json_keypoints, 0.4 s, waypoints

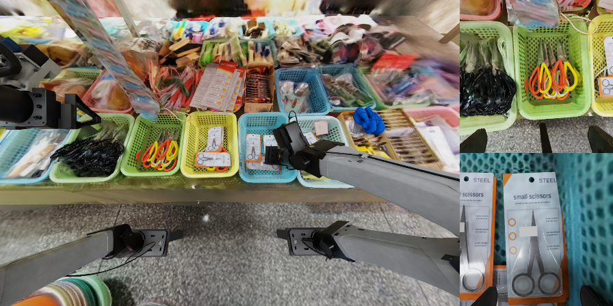R 304 -200 70, 48 -2 -88, -7 -100 -2, 73. L 277 353 328, 47 -2 -88, -2 -100 2, 92. Camera 54 -11 575, 46 0 -89, -1 -100 -1
{"right": {"points": [246.4, -198.3, 175.2, 306.9, -153.7, 70.6, 300.6, -246.9, 69.0]}, "left": {"points": [220.9, 355.2, 434.6, 275.8, 296.5, 329.3, 277.8, 408.6, 327.6]}}

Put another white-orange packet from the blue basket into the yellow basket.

{"right": {"points": [243.7, -197.1, 150.6, 301.1, -149.6, 45.8, 297.9, -241.8, 42.9]}, "left": {"points": [220.8, 355.1, 434.8, 275.9, 296.4, 329.6, 277.9, 408.6, 327.8]}}
